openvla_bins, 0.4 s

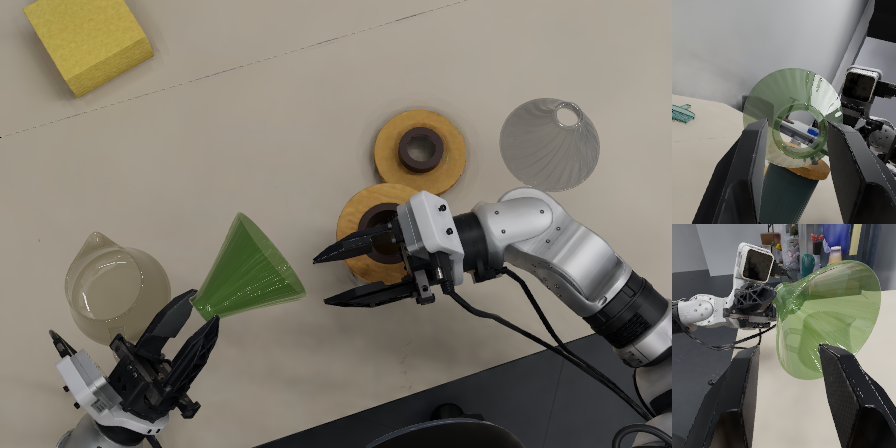R -4 48 763, -97 26 -3, -25 -91 34, 32. L -119 76 761, 58 -79 -20, 61 58 -54, 31. Camera 925, 0 -27 -96

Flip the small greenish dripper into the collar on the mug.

117 132 127 128 128 128 96 128 128 128 128 128 128 0
